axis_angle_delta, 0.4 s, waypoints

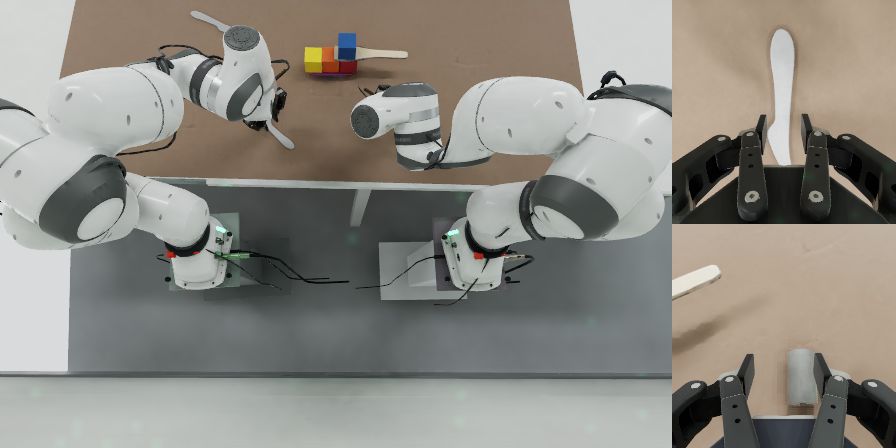R 364 -193 76, 59 -41 -69, -57 -82 0, 56. L 298 194 51, 0 1 -100, -73 68 0, 36. Camera -216 12 1028, 22 -1 -97, 1 -100 1

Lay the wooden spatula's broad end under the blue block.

right position: -1.0 -1.8 -3.6; rotation: 0.37 0.76 -0.53 0.7; gripper: 5.6
left position: 0.4 -0.4 -2.6; rotation: -0.89 0.45 0.12 0.3; gripper: 3.6
